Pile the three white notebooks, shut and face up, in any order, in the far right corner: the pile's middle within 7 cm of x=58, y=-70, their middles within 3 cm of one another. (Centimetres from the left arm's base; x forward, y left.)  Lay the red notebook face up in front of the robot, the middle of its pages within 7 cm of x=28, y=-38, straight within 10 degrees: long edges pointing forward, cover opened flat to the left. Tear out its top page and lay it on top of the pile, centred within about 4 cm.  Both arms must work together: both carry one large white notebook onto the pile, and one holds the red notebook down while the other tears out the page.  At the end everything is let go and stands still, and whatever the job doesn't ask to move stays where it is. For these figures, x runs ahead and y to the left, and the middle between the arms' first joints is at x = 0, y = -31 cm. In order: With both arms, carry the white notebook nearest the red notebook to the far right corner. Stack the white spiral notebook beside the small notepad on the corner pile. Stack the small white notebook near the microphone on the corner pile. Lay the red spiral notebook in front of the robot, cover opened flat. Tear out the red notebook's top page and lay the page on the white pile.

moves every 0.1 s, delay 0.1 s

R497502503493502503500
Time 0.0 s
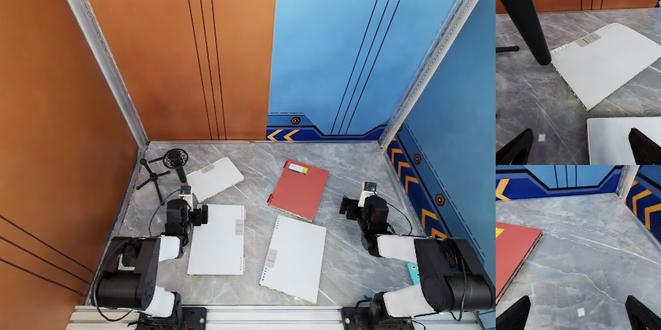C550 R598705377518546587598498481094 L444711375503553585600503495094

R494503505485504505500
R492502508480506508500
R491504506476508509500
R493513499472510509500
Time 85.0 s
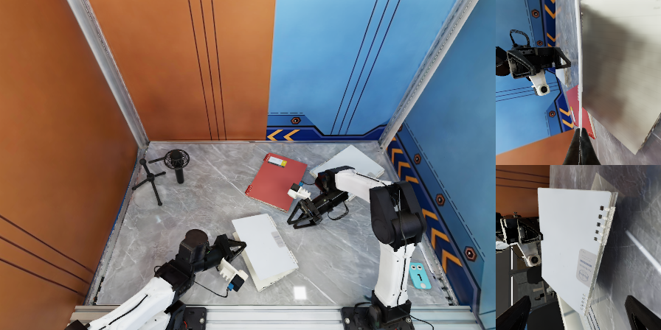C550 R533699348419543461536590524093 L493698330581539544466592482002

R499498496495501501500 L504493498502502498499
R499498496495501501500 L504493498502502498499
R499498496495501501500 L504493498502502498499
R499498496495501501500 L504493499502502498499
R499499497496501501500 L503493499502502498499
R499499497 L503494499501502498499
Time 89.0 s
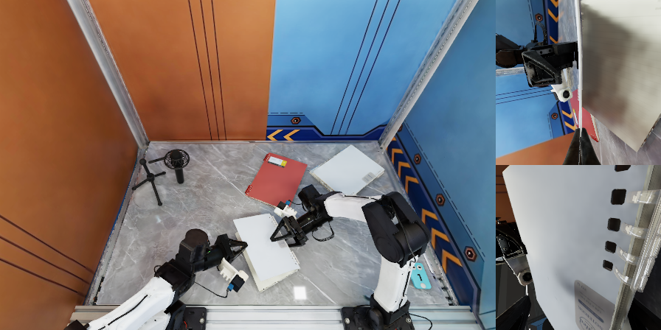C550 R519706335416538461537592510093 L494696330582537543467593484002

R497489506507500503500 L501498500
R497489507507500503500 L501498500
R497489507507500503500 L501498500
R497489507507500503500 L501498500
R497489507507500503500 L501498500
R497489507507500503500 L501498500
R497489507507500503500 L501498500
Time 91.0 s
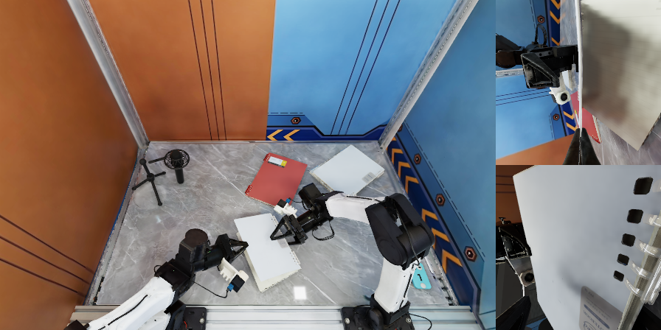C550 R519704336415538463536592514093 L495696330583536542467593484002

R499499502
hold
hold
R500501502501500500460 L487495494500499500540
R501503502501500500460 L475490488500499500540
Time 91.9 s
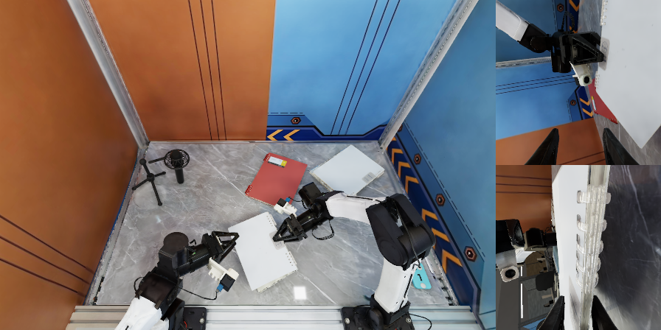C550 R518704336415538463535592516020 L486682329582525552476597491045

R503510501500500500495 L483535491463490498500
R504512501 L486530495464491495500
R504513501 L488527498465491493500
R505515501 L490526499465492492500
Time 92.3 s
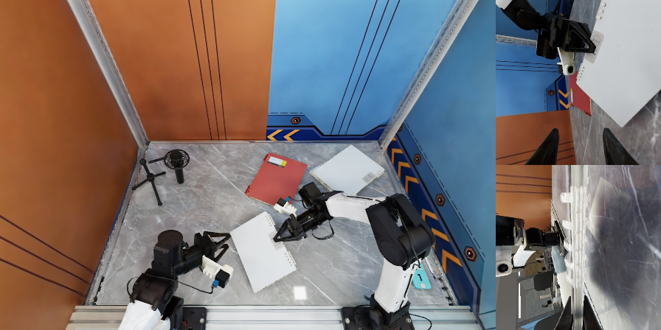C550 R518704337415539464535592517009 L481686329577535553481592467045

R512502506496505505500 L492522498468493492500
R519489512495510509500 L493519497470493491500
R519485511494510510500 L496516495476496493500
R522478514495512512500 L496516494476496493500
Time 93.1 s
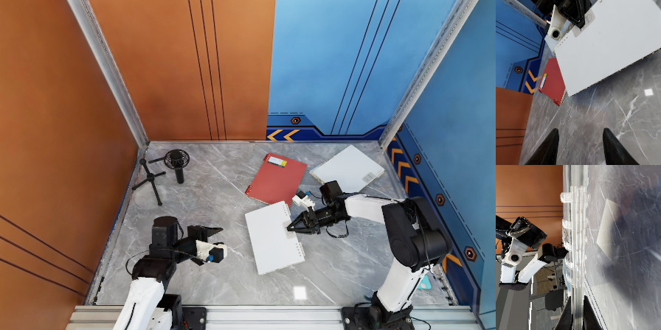C550 R530700344407530480529595508008 L475691334575545548502571430045

R536489518498514506500 L496515494477495493500
R527492511498510505500 L498514491481497494500
R526492510498510505500 L499513491481497494500
R528492511498510505500 L498513492480497494500
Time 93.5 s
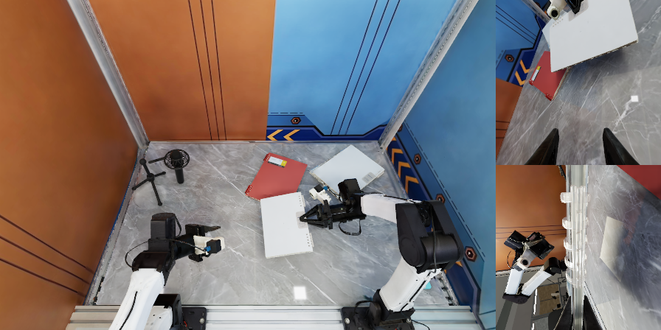C550 R541698353404528496528596503008 L473692336575547546511559420045

R535492514499513505500 L496513493478496494500
R530492512499511505500 L498513492480497495500
R529492512500510505500 L498513490480497494500
R529492512500511505500 L498513490479496493500
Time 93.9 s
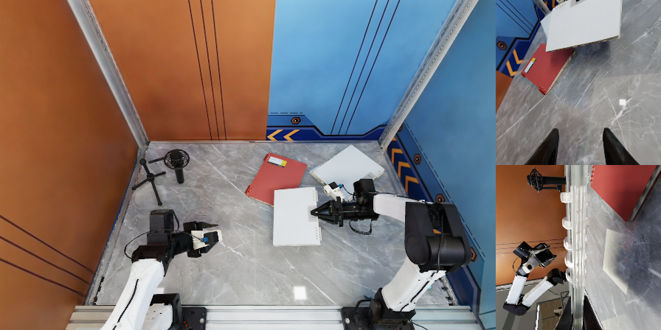C550 R552697358404527509527596498008 L472693338575550543518548414045

R535491516500513505500 L497512491478495493500
R529491514501511504500 L499511490481497494500
R528491515501511504500 L500511490481497493500
R530490517502511504500 L499512490479497493500
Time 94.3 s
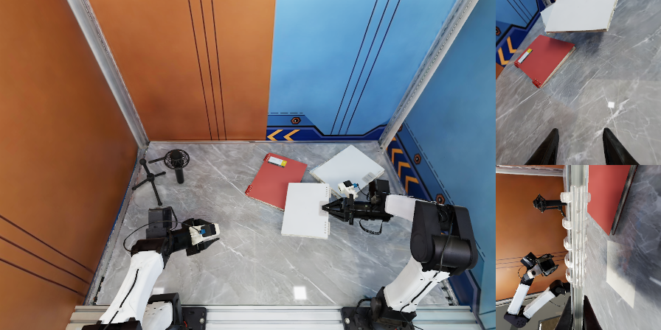C550 R562697363406527522526596494008 L470694339576551541524536410045

R536490521502513504500 L498512491478496492500
R530490518502511504500 L499511490481497493500
R530490521502511503500 L500511488480497493500
R531491524502512503500 L500511488479496493500
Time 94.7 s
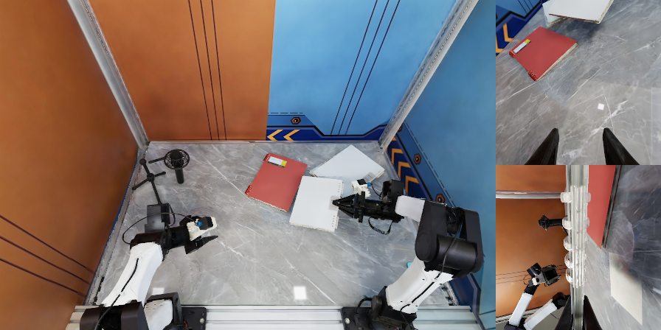C550 R572696368410526534525596490008 L468695341576552539530524408045

R536491528502514502500 L499510490477495492500
R531492524502511502500 L500510489480496493500
R529495528501511500500 L501510488479497493500
R528498532500511498500 L502511488478496493500
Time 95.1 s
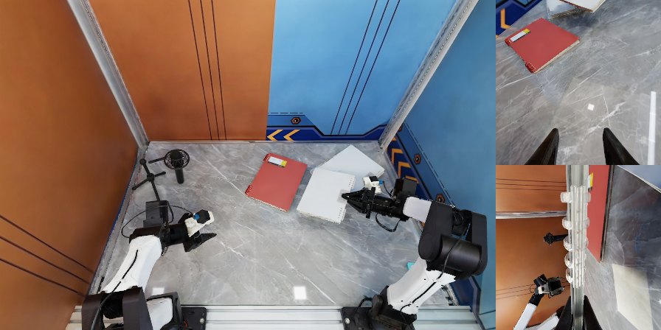C550 R581694373414525544522597488008 L467696343576553537536513408045

R533503538498514497500 L501511489476495493500
R528506531498512497500 L502510488480496494500
R530508534497513496500 L502510488479496494500
R531508537497513496500 L502511488478496494500
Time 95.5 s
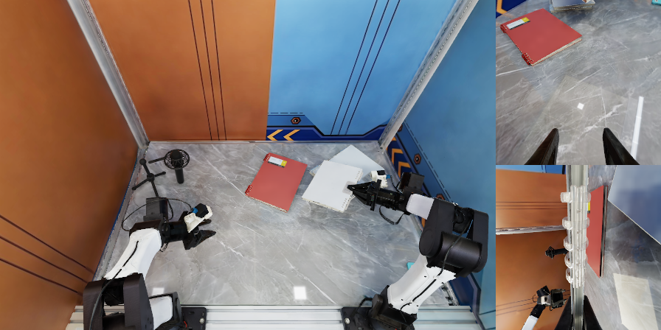C550 R588693382420527553522596484008 L466697344577554534541499409045

R535507543497515495500 L501511489476495494500
R531507535498513495500 L501511488479496495500
R531507535497514495500 L501510487478495495500
R533508537497514494500 L501511487477495495500
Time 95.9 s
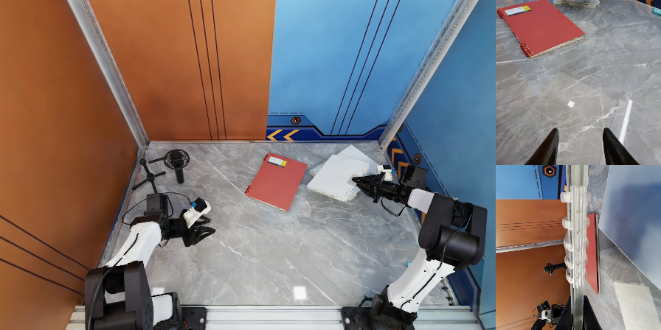C550 R595693392427531560523595478008 L466698346577556531545487412045

R537509543497516493500 L501512489475494495500
R532508535498513494500 L501512487478496496500
R533508535498514494500 L501512486478495496500
R535508537497515494500 L500512486477495496500
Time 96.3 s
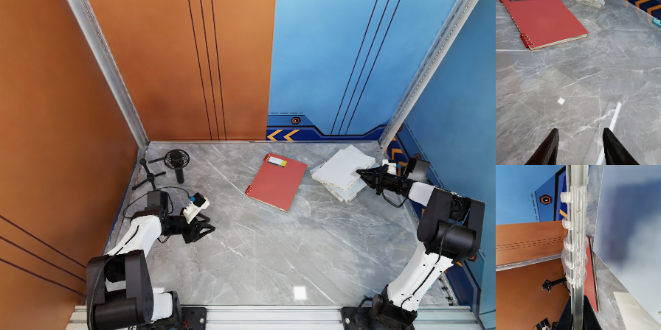C550 R602694401435537566524593472008 L465699348578556528549474416045

R539509543497517493500 L500512488475494495500
R534509534498514494500 L500512487478495496500
R522521525498510496500 L500513487475494496500
R511531519499507498500 L499513488472493495500
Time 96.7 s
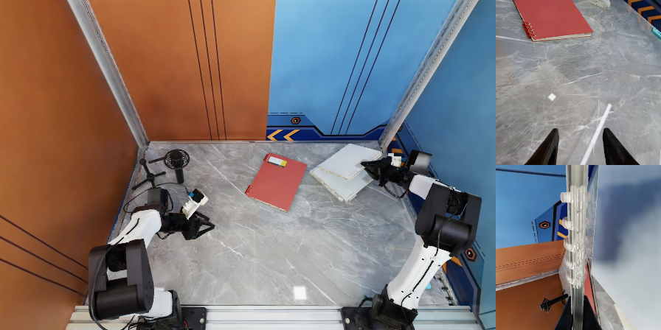C550 R609694411444541572525591467008 L464700349578557525552463423045

R508529516500505498500 L500512488474494496500
R508526513501505497500 L499513488472493495500
R506520511503503496500 L500513487470493495500
R506513510504503496500 L498514489466491494500
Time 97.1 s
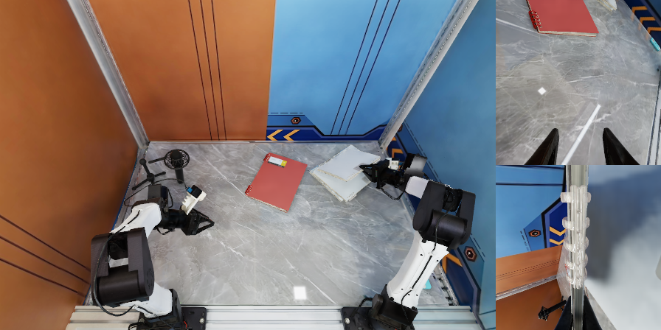C550 R611702413446543572522590463008 L463701352579558521555450434045

R506513508503502497500 L498514489465491494500
R505512506502502497500 L499513487464490493500
R505512505502502498500 L499512487463490493500
R505511505502502498500 L501510483470493494500
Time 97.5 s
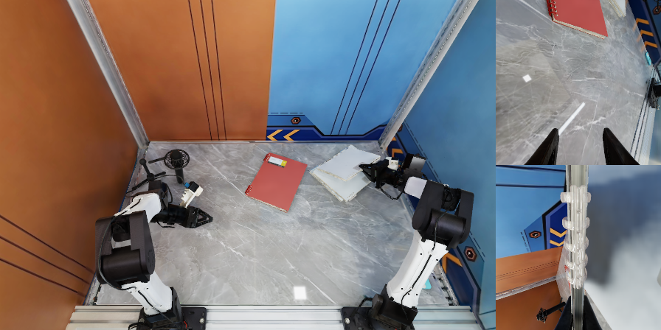C550 R611702414447543573523590464008 L461703356580558516558434453045

R505511505502502498500 L502508483471494494500
R505511505501502498500 L503507482472494494500
R504512504501502498500 L502507484472494494500
R504512504501502498500 L502508484471494494500
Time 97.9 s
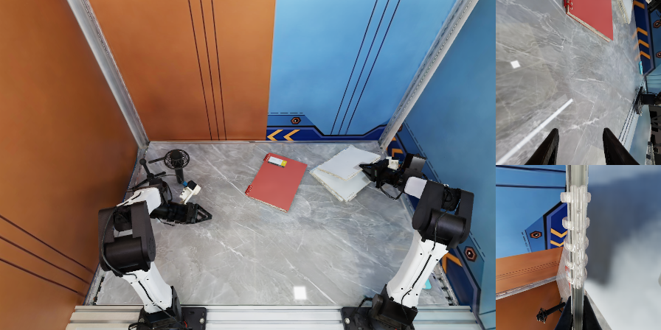C550 R611702414447542573523591465008 L460705358581558512558425469045

R505512504501502498500 L502507483470494493500
R505512504501502498500 L503506483471494493500
R504512504501502498500 L504504481476495494500
R504512504501502498500 L506502479480497495500
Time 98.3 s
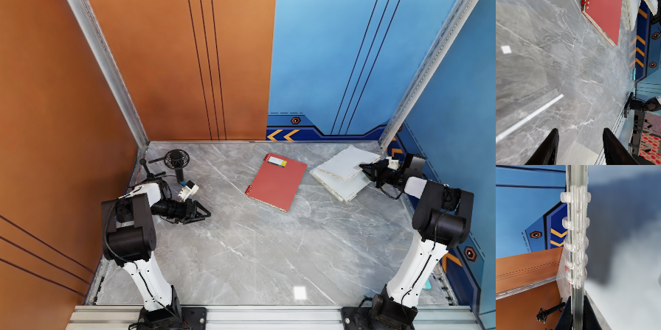C550 R611702414447542573523591465008 L459707360582557508558420485045

R505512504501502498500 L506500478484499495500
R505512504501502498500 L506500479486500495500
R504512504501502498500 L506501479487500496500
R505512504501502498500 L506501480487500496500
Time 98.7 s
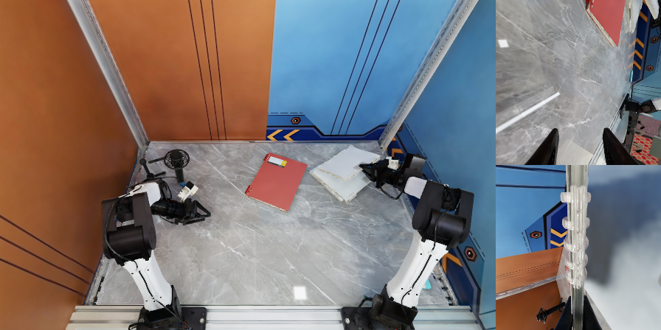C550 R611702414447542573523591465008 L459707360582557507557419490045

R505512504501502498500 L506501480487500496500
R504512504501502498500 L506501480487500496500
R504512504501502498500 L506501480488501496500
R505512504501502498500 L506501480488501496500
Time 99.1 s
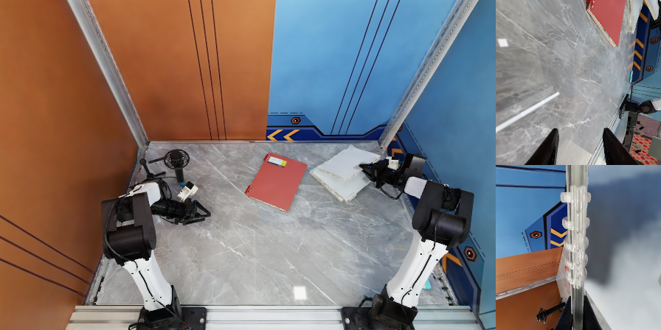C550 R611702414447542573523591465008 L459707360582557507557419490045

R505512504501502498500 L506501480488501496500
R505512504501502498500 L506501480488501496500
R505512504501502498500 L506502480488501496500
R500500500500500500500 L500500500500500500500
R500500500 L500500500500500500500
R500497500
R500497500 L502500493496500499500
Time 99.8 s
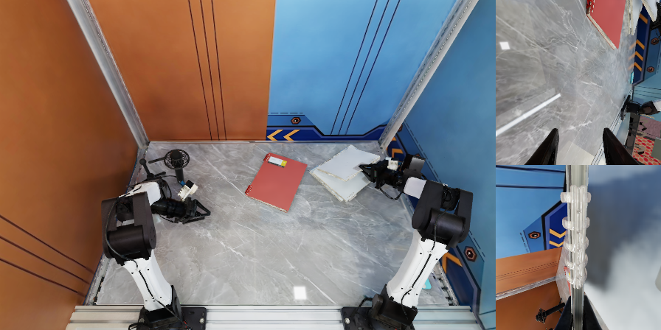C550 R611703414447542573523591465008 L459707362581557509558419488045

R500497500 L504501485492500498500
R500497500 L507501475486501495500
R500497500 L508501470483501494500
R500497500 L508501471484501495500
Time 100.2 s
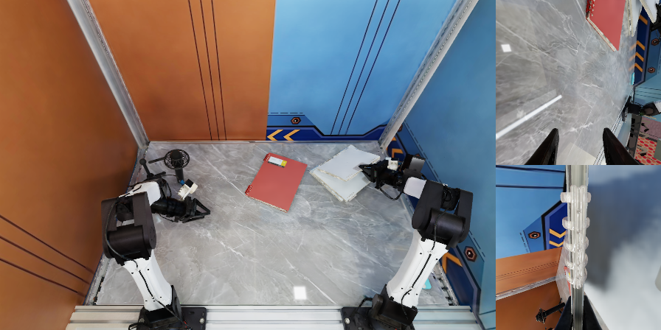C550 R611703414447542573523591464008 L459707362581557509558419488045

R500497500 L507502474486501495500
R500497500 L506502478488501496500
R500497500 L506502479489501496500
R500497501 L506502480489501496500
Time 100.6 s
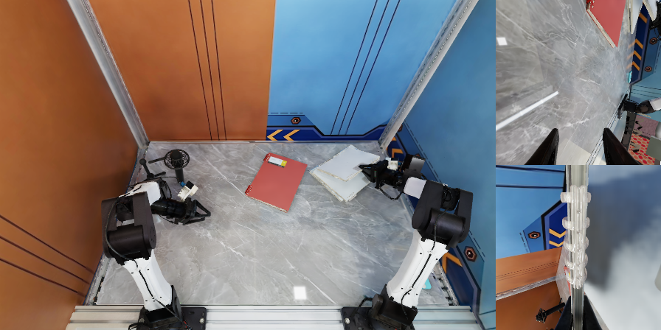C550 R611703414447542573523591464008 L459707360582557506557418492045

R500497501 L506502480490501496500
R500496501 L506502480490501496500
R500496501 L506502480490501496500
R500496501 L506502480490501496500
R500496501 L506502480490501496500
R500496501 L506502480490501496500
R500496501 L506502480490501496500
R500496501 L505503482491501497500
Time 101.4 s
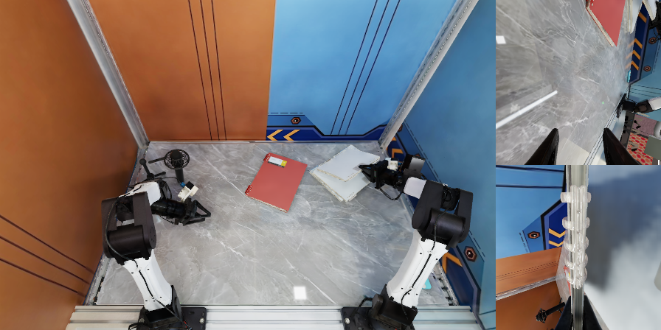C550 R611704414447543573523590464008 L459707359583556505556418493045

R500496501 L504502486492501498500
R500496501 L502500491495500499500
R500496501 L502499494497500499500
R500496501 L502499495
